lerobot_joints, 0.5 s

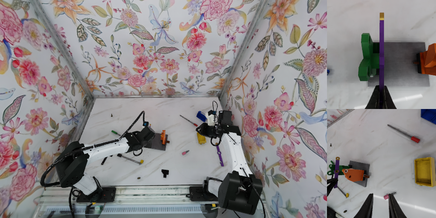R joints -12 71 57 -49 -32 4, 300 -277 190, 50 43 -75, 0 -87 -50, 24. L joints -51 95 60 -28 -21 -36, 288 46 98, 55 -11 -83, -18 -98 1, 6. Camera -120 -61 901, 64 0 -77, -1 -100 0
{"right_j1.pos": -12.4, "right_j2.pos": 71.0, "right_j3.pos": 57.4, "right_j4.pos": -48.8, "right_j5.pos": -31.8, "right_j6.pos": 4.3, "right_grip.pos": 26, "left_j1.pos": -50.8, "left_j2.pos": 94.6, "left_j3.pos": 60.0, "left_j4.pos": -28.2, "left_j5.pos": -20.7, "left_j6.pos": -35.9, "left_grip.pos": 6}

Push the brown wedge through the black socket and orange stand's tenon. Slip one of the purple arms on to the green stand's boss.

{"right_j1.pos": -12.4, "right_j2.pos": 71.1, "right_j3.pos": 57.4, "right_j4.pos": -48.8, "right_j5.pos": -31.8, "right_j6.pos": 4.3, "right_grip.pos": 26, "left_j1.pos": -50.7, "left_j2.pos": 94.5, "left_j3.pos": 59.9, "left_j4.pos": -28.1, "left_j5.pos": -20.6, "left_j6.pos": -35.7, "left_grip.pos": 22}
